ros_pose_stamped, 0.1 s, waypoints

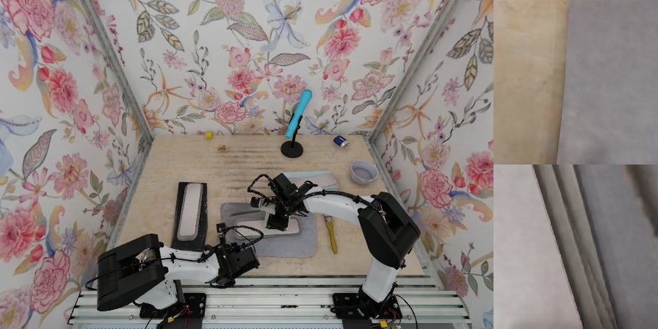R 283 -18 43, 13 36 -92, 97 -23 4, 64. L 184 150 16, 68 10 -72, 18 -98 4, 39. Camera -124 67 863, 64 1 -77, 0 -100 -1
right_pose: {position: {x: 0.2826, y: -0.0178, z: 0.0428}, orientation: {x: -0.768, y: -0.611, z: -0.165, w: 0.102}}
right_gripper: {position: 0.0637}
left_pose: {position: {x: 0.1844, y: 0.1502, z: 0.0161}, orientation: {x: -0.924, y: -0.091, z: -0.371, w: 0.016}}
left_gripper: {position: 0.0392}

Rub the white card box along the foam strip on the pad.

right_pose: {position: {x: 0.2728, y: -0.0740, z: 0.0411}, orientation: {x: -0.768, y: -0.621, z: -0.133, w: 0.080}}
right_gripper: {position: 0.0533}
left_pose: {position: {x: 0.1787, y: 0.1572, z: 0.0104}, orientation: {x: -0.932, y: -0.079, z: -0.352, w: 0.037}}
left_gripper: {position: 0.0389}
